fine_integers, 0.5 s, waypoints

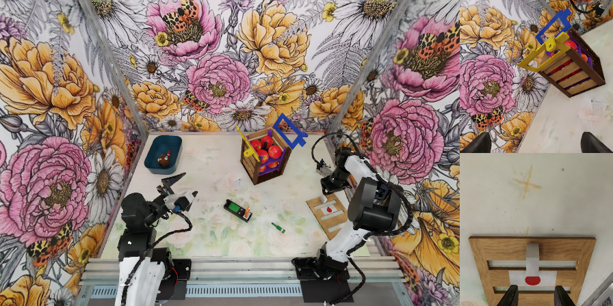R 301 -402 76, -2 -2 -100, 31 -95 2, 32. L 209 198 295, 73 -69 -4, -48 -46 -75, 77. Camera -138 63 879, 64 -1 -77, 0 -100 1
30143,-40246,7568,30826,4826,-346,3166,20903,19761,29467,-15488,15944,-21354,7694

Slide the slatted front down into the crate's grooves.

29140,-40104,1947,30975,4960,-854,3200,20898,19759,29481,-15458,15953,-21347,7664
